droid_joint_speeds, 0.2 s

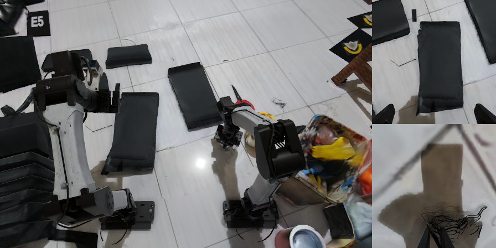R joints 14 98 57 -50 0 37, 266 -161 23, -3 0 -100, -39 -92 1, 14. L joints 13 77 98 -83 7 12, 281 271 310, 49 -2 -87, -2 -100 1, 95. Camera -121 9 876, 50 0 -87, -1 -100 0

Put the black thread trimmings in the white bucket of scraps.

[0.01, 0.00, -0.01, 0.00, 0.00, 0.01, 1.00, 0.00, 0.00, 0.00, 0.00, 0.00, 0.00, 0.00]
